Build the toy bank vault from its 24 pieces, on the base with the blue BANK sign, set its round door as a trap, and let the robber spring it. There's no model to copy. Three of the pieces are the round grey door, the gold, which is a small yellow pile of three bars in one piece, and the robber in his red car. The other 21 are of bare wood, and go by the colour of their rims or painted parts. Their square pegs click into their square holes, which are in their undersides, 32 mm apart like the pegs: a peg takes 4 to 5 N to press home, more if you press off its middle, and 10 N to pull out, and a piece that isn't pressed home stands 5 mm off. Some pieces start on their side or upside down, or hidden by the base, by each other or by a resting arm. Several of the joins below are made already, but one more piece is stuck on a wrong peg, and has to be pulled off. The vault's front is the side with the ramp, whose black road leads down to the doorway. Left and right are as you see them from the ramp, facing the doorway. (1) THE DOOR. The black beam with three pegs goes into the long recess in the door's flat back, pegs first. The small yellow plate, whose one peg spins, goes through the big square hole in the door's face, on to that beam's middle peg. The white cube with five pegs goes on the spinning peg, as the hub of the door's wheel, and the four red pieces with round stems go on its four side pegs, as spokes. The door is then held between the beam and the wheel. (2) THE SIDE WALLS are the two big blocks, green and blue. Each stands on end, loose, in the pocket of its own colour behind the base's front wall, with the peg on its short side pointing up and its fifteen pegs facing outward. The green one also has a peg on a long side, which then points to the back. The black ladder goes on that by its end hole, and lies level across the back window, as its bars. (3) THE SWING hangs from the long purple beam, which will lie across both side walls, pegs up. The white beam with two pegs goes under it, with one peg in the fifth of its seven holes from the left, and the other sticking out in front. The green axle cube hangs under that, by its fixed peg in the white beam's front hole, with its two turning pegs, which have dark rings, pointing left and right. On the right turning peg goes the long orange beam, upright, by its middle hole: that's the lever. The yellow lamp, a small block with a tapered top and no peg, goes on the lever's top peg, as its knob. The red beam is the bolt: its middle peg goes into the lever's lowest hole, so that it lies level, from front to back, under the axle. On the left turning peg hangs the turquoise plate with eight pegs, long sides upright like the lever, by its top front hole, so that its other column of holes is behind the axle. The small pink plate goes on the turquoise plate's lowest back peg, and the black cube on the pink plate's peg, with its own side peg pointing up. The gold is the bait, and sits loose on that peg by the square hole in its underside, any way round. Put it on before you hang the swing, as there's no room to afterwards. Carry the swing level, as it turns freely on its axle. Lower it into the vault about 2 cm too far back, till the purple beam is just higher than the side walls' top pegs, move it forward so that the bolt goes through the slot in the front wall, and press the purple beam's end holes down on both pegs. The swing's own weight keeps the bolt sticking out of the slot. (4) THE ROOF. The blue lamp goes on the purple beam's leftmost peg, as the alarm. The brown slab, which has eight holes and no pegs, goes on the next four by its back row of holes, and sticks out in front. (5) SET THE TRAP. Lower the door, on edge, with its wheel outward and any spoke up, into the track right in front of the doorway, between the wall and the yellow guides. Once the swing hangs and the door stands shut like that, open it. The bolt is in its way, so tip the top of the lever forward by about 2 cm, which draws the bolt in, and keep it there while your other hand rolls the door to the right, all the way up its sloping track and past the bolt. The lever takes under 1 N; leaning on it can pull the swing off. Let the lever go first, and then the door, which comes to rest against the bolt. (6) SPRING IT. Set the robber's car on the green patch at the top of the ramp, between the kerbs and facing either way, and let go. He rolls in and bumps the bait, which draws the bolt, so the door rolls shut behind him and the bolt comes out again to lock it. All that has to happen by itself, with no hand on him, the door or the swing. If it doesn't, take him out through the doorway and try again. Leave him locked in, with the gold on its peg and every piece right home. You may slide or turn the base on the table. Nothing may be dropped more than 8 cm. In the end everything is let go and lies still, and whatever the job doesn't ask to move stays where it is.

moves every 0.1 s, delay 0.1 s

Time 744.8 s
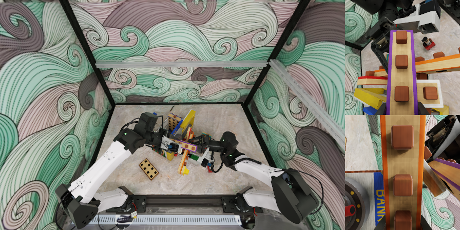C550 R520659336401500514500400504031 L506649330580558515472558423031

R499499501 L507497498499503498490
R499499501500500501490 L506497498500503498490
L507497498500503498490
L507497498499503498490
L506497498499503498490
R499499501 L506497498499503498490
R499499501 L506497498499503498490
L506497498499503498490
R499498500 L507497497499503497490
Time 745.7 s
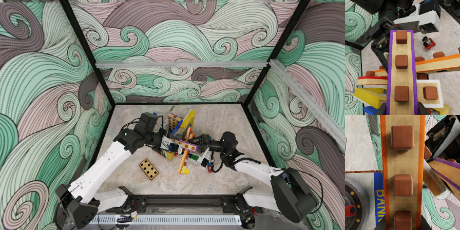C550 R520659336401500513501400504031 L506649330580559515472558423031

R499498500 L507497497499503497490
L507497497499503497490
R500498500 L506497497499503497490
L506497497499503497490
L506497497499503498490
L506497497499503498490
R501499500 L502497499
R503500500 L499498500500501499490
R502502500497500501490 L495499501
R501504500494500503490 L491500502500500500490
R500508500491499503490 L491501501503500499490
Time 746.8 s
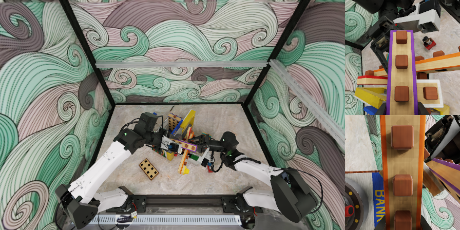C550 R520659336401499513502400504031 L506649330580558515472558424031

R500511500490499503490 L491501498506501498490
R500513499489499503490 L491501496508501498490
R500512498489499504490 L492499497510501497490
R499513497488498504490 L493497499512500497490
R499513497488498504490 L493498501513500496490
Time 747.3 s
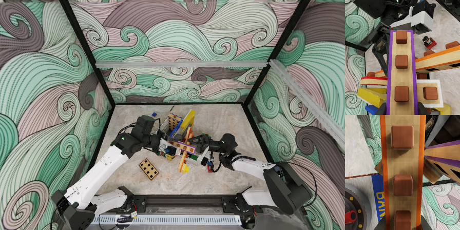C550 R519661337401494513508402515031 L504650328582554518474564428031

R500510497491499502490 L494498501513500497490
R501507497494499501490 L494498503513499497490
R501506497496500500490 L494497503514499497490
R501508497496500499490 L493497504514498497490
R501510498496500498490 L493497504514498497490
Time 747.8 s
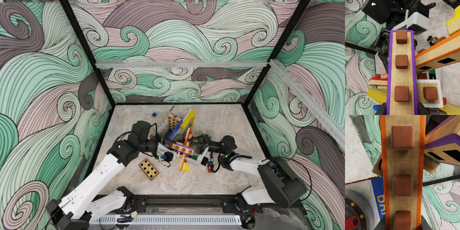C550 R519660337401490512512403520031 L503650326585548522477572435031

R501511498496500498490 L493497504514498498490
R501511498496500497490 L494498506511498499490
R501511498496500497490 L495499507508497500490
R501511498496500497490 L496500508506497501490
R501512498496500497490 L495500508505497502490
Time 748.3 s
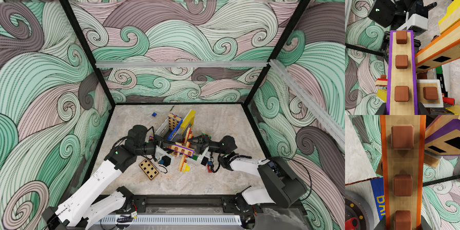C550 R519660337401490512512403520031 L502649325587541526479579443031

R501512498496500497490 L495500508504497502490
R501511498496500497490 L495500507504497502490
R501512498496500497490 L495500507504497502490
R501512498496500497490 L495500507504496502490
R501511498496500497490 L495500507504496502490
R501511498496500497490 L495500508504496502490
R501512498496500497490 L495501507503497502490
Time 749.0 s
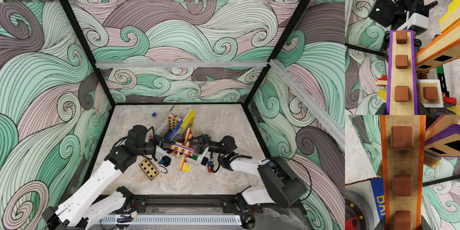C550 R519660337401490512512403520031 L502649326587541527479580444031

R501511498496500497490 L495501507503497502490
R501511498496500497490 L495501507503497502490
R501511498496500497490 L495501507503497502490
R501512498496500497490 L495501507503497502490
R501512499496500497490 L496501505503497502490
R501511498497500498490 L497501505502497502490
R501509499497500498490 L497500504
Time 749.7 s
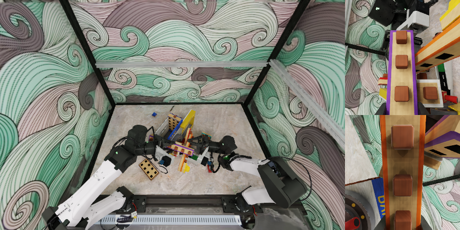C550 R519661337401490512512403521031 L502649326587541528479581445031

R501509499497500498490 L498500502
R501508499498500498490 L498500501
R501508499498500498490 L498499501
R501509499498500498490 L498499501
R501508499498500498490
R501508499498500498490
R501509499498500498490
R501508499498500498490
R501508499498500498490
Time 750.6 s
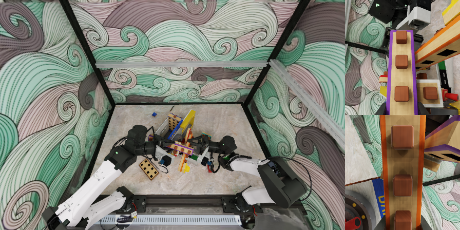C550 R519661337401491512512403521031 L501650327586542529479581445031

R501509499498500498490
R501509499498500498490
R501508499498500498490
R501508499498500498490
R501508499498500498490
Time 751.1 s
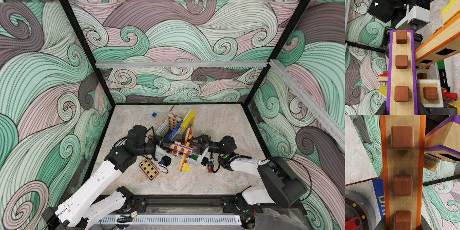C550 R519661337401491512512403521031 L501650327586543530479581445031

R501508499498500498490 L500498501
R501508499498500498490 L500498501
R501508499498500498490 L500498500
R500507499
R500504500
hold
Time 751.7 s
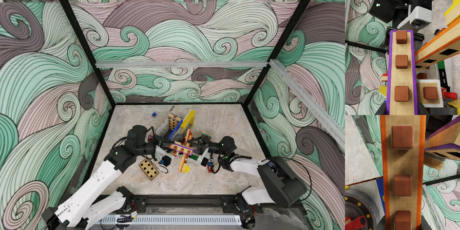C550 R519663336401492512510403523031 L501650327586542530479581445031

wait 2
L502498500501500499490
L503498500
L505498500503500499490
L505498500503499498490
L505498500503499498490
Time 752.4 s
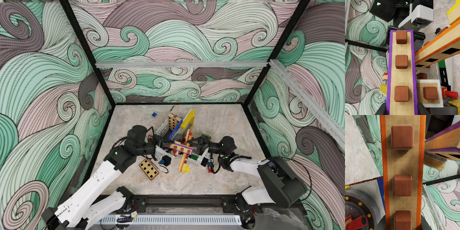C550 R519663336401493512510403523031 L501649327585542531479582446031

L504500499
L504503500
L504506500
L504506499
L504506499
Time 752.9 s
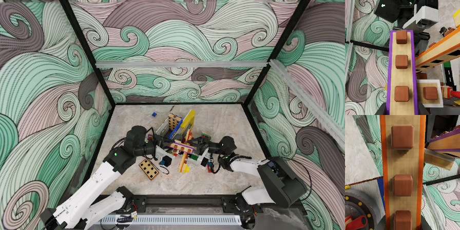C550 R519663336401493512510403523031 L501648327585540533481584449031

L504507499
L503507499
L504507499
L504507499
L503507499
L503507499
L503507499
L504507499
L503507499
L503507499
L503506499
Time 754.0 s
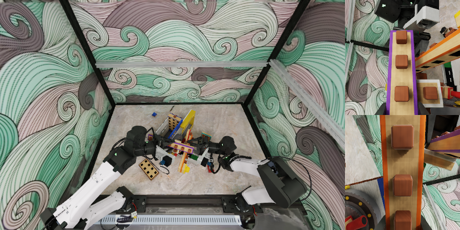C550 R519663336401493512510403523031 L501648327585540534481584449031

L503506499
L503506499
L503506499
L503506499
L502506499
L502505499
L501502500
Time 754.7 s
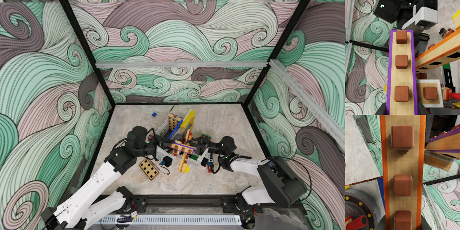C550 R519663336401493512510403523031 L502649327586540533481583448031

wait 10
L502501499
L504502497500501500490
L504503498
L502503499
L500502500
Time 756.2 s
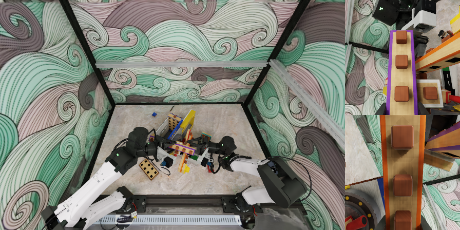C550 R519663336401493512510403523031 L503649326586540532481583448031

hold
hold
L501502499
L502502499
L502502499
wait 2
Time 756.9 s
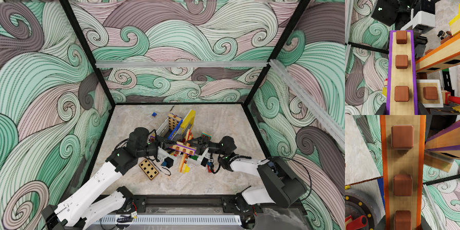C550 R519663336401493512510403523031 L503650326586540532481583448031

hold
L502501499
L503500498
L504500498
L504500498
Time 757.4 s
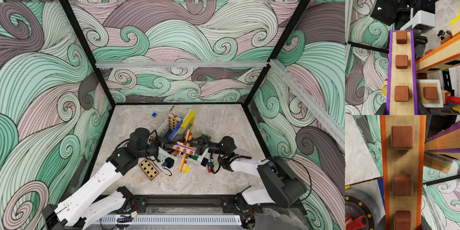C550 R519663336401493512510403523031 L504650326585541533481583448031

R500500501500501500490 L506498495500503498490
R500499502 L508497492500505497490
R499499503500502500490 L511495488499507496490
R499499504499503500490 L513493485499509495490
R499499506499504501490 L514492482498511495490
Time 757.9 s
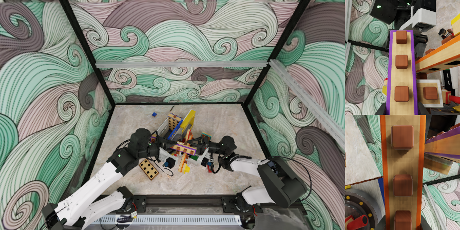C550 R519663336401493512510403524031 L504650327585541534481583448031

R499498507499505501490 L516490480498513494490
R499498508500505501490 L518488477498514493490
R498498509499506501490 L521487474498516492490
R498498509499506501490 L520488474497516492490
R498498509500506501490 L519488474497516492490
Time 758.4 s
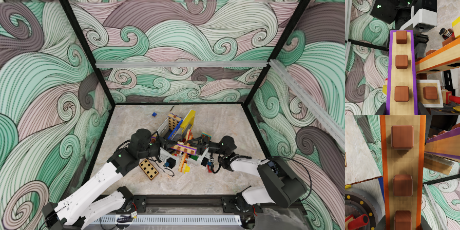C550 R519664337401493512510403524031 L505650327584541535481583448031

R498498506500504501490 L516490478498514493490
R498498505500504501490 L514492482498512495490
R498498504500503501490 L512493485499510495490
R498498504 L512493484499510495490
R499498502 L511494487499509496490
R499498501500502501490 L509495489499507497490
R499498500501501501490 L508496491499506498490
R499498499 L506497494500505498490
R499498498501500501490 L506498495500504499490
R499498498 L506498494500504499490
R499498498 L506498494500504498490
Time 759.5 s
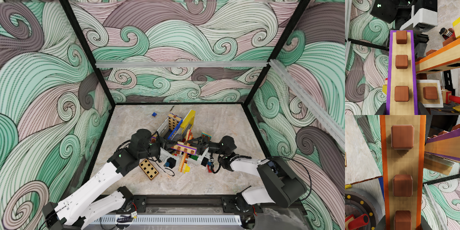C550 R519664337401493512510403524031 L505650327584541535482583448031

R499498498 L506498494500504498490
R499498498 L506498494500505498490
R499498498 L506498494499505498490
R499498499 L506497493499505498490
R499498499 L506498493499505498490
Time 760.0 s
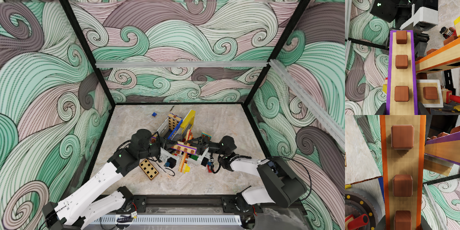C550 R519664337401493512510403523031 L505651327584541536482584448031

R499499499 L506498493499505498490
L506498493499505498490
L506498493499505498490
L506498493499505499490
L506498493499505499490
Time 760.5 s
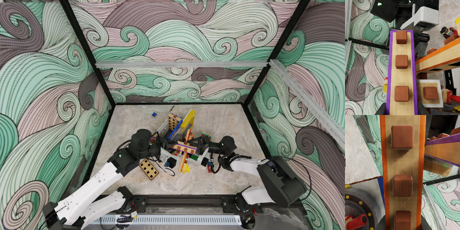C550 R519663337401493512510403523031 L505650327584541536482584448031

L505498493499505499490
L501499496499503499490
L497499498
L493500501500501500490
L490500502
L487500502
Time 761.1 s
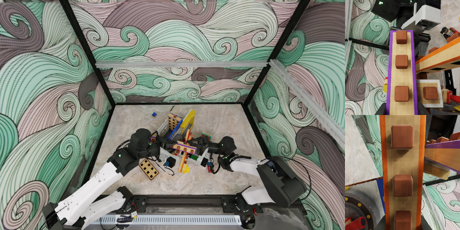C550 R519663336401492512511403522031 L504650327585540535482583448031

R502502502 L485500501
R502502502 L484501501501502501490
R502502502 L487501498
R502502502 L488501498
R502502502 L488502498500502502490
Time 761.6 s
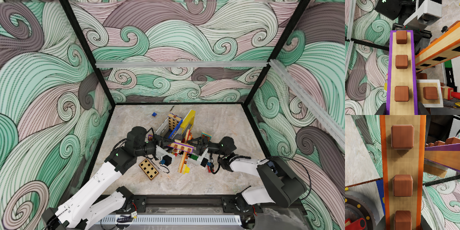C550 R519663336401492512511403522031 L501649329586538534483584448031

R502502502 L486502499500502502490
R502502501 L485501499
R501502501 L489500498
L492499497
L494499497
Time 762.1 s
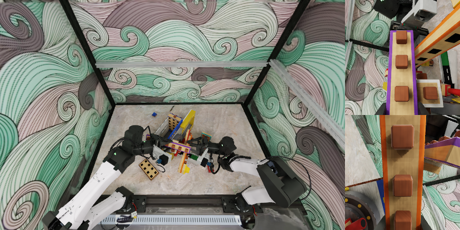C550 R519663336401492512511403523031 L498650329586539532482583448031

L494498498
L493498499
L493498499
L493498499
L493498500
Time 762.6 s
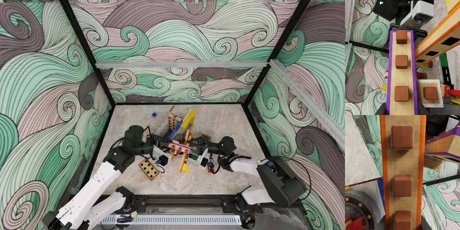C550 R519663336401492512510403523031 L499650328587539531481583448031

L493498500
L493498500
L493498500
L493498500
L495498499
L497497499
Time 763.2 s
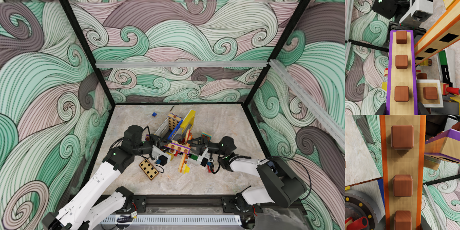C550 R519663336401492512510403524031 L497651328586540531481583448031

L499496500
L499496500
L499496501
L499495501
L499495501
L500495501
L500495501
L500495501
L500495501
L500495501
L500495501
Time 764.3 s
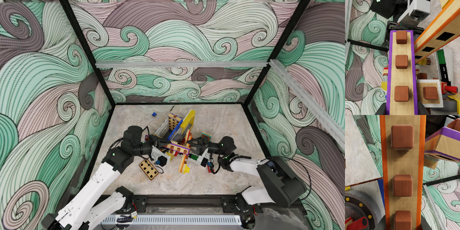C550 R519663336401492512510403523031 L497651328586540531480583448031

L500496501
L500498501
hold
L502499499
L504499498
L506499498
L507499498
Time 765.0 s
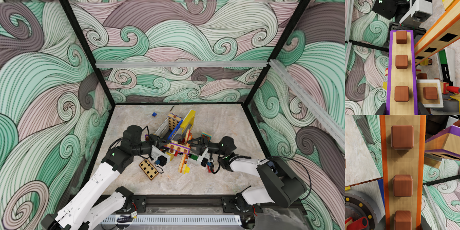C550 R519663336401492512510403523031 L498650328586540531480583449031

L508499499
L508499501
L508498502
L508498502500497499490
L508499502
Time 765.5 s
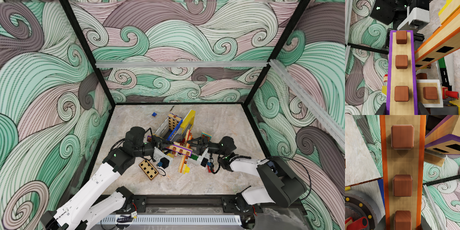C550 R519663336401492512510403523031 L500650326586540530479583449031

L508499503
L506499504
L504500505
L503500505
L503500505
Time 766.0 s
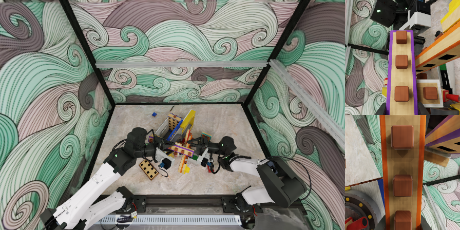C550 R519663336401492512510403523031 L502650325586540530479583449031

L503500504
L503500504
L503500504
L503500504
L503500504
L503500504
L503500504
L503500504
L502500504
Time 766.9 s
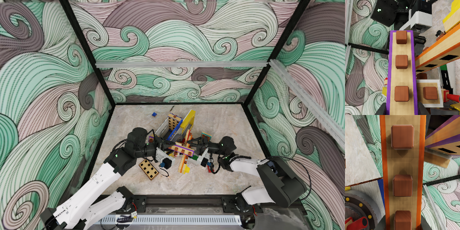C550 R519663336401492512510403523031 L502650326586540531480583448031

L501500503
hold
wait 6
L501502499
L502503498
L501503498
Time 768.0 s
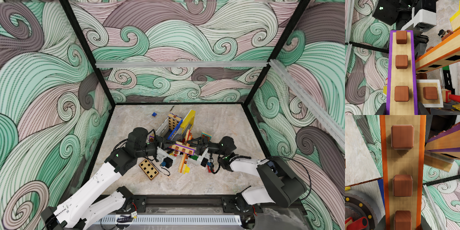C550 R519663336401492512510403523031 L503649326586540532481584448031

L500503499
L499504500
L499504500
L499504499
L499504499
L499504499
L499504499
L499504499
L499504499
L499503499
L499502499
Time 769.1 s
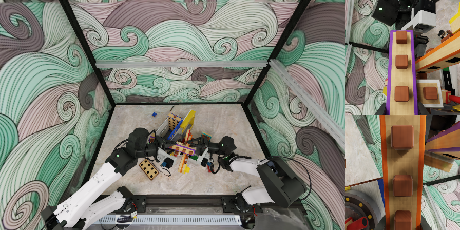C550 R519663336401492512510403523031 L503650326586540532481583448031

hold
hold
L500500499501500500490
L501499498
L501499498
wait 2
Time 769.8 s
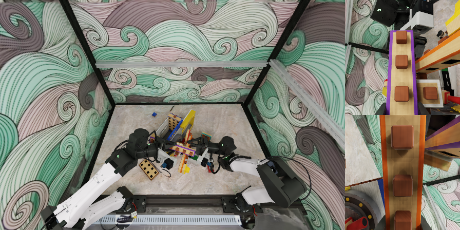C550 R519663336401492512510403523031 L503650325586540532480583449031

hold
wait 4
L502500500
L503500500
L504500499
L505500499
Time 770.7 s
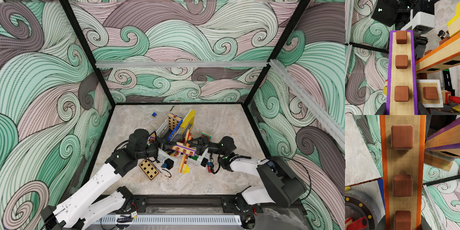C550 R519663336401492512510403523031 L504650325586540533481584449031

R500500501 L507499496500502498490
R500500502500501500490 L508498494499503497490
R500500504499502500490 L509497492499505497490
R500500505499503500490 L509495490498506497490
R499500506499503500490 L511494488498508496490
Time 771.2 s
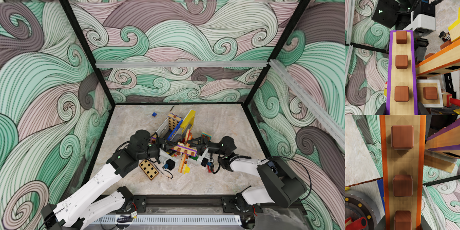C550 R519663336401492511510403523031 L505650325586539533482584450031

R499500507499504500490 L513493485498509495490
R499501508499505500490 L515492483497511495490
R499501509498505500490 L516491480497512494490
R499502510498506500490 L515492481497512495490
R499502510498506500490 L513492482497512495490
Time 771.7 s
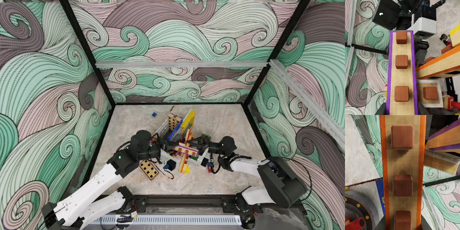C550 R519662336401492511511403522031 L506649324587538533482585450031

R500503509498505499490 L510495486498509496490
R500503507498504499490 L508496489498507498490
R500503506498503499490 L506498492498505498490
R500503506498503499490 L506498492498505498490
R500503505498503499490 L504499494499504499490
R500504503498502499490 L503500497499502500490
R500504502 L501502499499501501490
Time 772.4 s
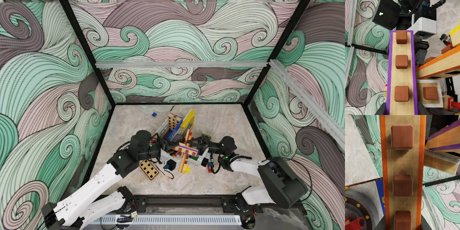C550 R519662336401492511511403522031 L506649324587538533482585450031

R500504501499501499490 L500503501499500501490
R500504501 L499503501499499502490
R500504501 L500503501
R500504500 L500503501
R499504500 L500503501
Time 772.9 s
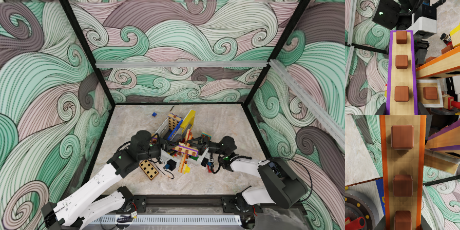C550 R519662336401492512510403522031 L506649324586538533482585450031

R500504500 L499503501
R500504500 L500503501
R500504501 L500503501
R500504500 L500503501
R500504500 L499503501
R499504500 L499503501
R499504500 L500503501
R500504500 L499503501
R500504501 L499503501
R500504501 L500503501
R500504500498500499540 L500503501
R500504500498500499540 L499503501
R499504500498500499533 L500502501
R499504500
R499504500
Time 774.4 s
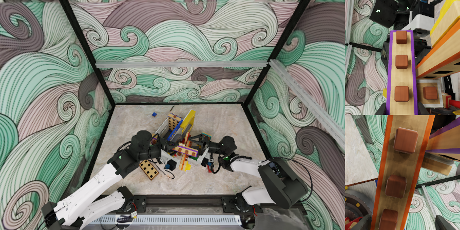C550 R519662336401492512511403522070 L506650324586539533481584449031

R499505500
R500505500
R500505500 L500498500
R499505500 L500497500
R499505500 L500496500
